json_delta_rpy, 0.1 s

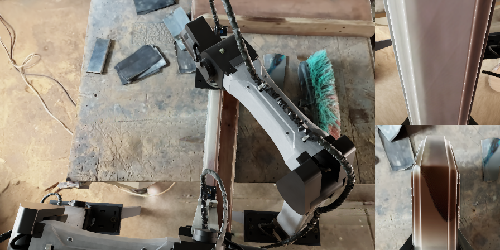R 369 -76 163, 34 -11 -93, -6 -99 9, 37. L -22 -53 171, 4 -8 -100, -6 -100 7, 37. Camera 52 -12 808, 28 1 -96, 5 -100 0

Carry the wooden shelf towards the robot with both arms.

{"right": {"position": {"x": -0.1, "y": -0.2, "z": -2.7}, "grip": 0.00}, "left": {"position": {"x": 0.0, "y": -0.3, "z": -2.2}, "rotation": {"roll": 0.0, "pitch": 0.0, "yaw": -0.1}, "grip": 0.00}}
